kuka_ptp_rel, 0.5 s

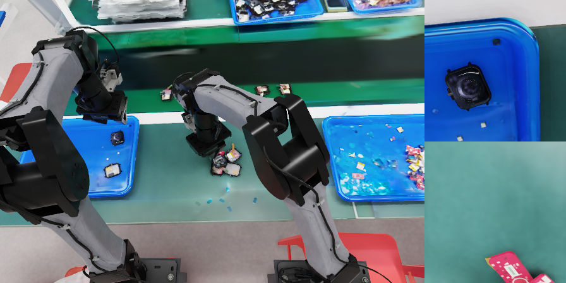R joints 38 130 104 -72 -4 0, 305 40 25, -18 -3 -98, 60 -80 -8, 9. L joints 12 110 93 -70 1 14, 368 294 114, 6 1 -100, -5 -100 -1, 50. Camera -3 0 702, 46 5 -89, 2 -100 -5

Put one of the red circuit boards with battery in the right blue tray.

R: PTP_REL {A1 1.28, A2 -30.73, A3 -32.16, A4 18.46, A5 8.27, A6 18.75}
R: GRIP(3.0)
L: PTP_REL {A1 0.00, A2 0.01, A3 -0.13, A4 0.00, A5 0.00, A6 0.00}
L: GRIP(50.8)
